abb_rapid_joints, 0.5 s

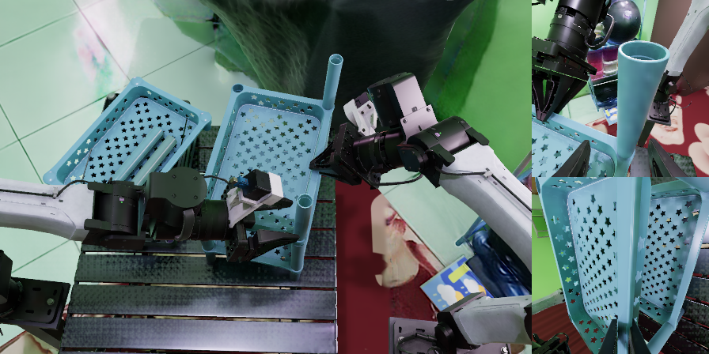R joints 34 76 64 -43 -32 52, 222 -137 211, 11 72 -69, -8 -68 -73, 11. L joints -79 91 63 11 -3 -3, 102 -94 251, 22 -93 -30, -97 -24 3, 54. Camera -220 -93 988, 47 5 -88, 11 -99 0
T_ROB_R: MoveAbsJ [34.5,75.6,63.6,-42.5,-31.9,52.3], vmax, fine, tool0;
T_ROB_R: g_MoveTo 11.1;
T_ROB_L: MoveAbsJ [-79.2,91.5,63.4,10.5,-2.6,-2.7], vmax, fine, tool0;
T_ROB_L: g_MoveTo 54.2;

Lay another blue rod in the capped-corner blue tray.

T_ROB_R: MoveAbsJ [34.4,77.0,62.5,-46.7,-29.6,52.7], vmax, fine, tool0;
T_ROB_R: g_MoveTo 0.0;
T_ROB_L: MoveAbsJ [-79.3,94.5,64.9,20.5,-0.9,-0.4], vmax, fine, tool0;
T_ROB_L: g_MoveTo 54.6;
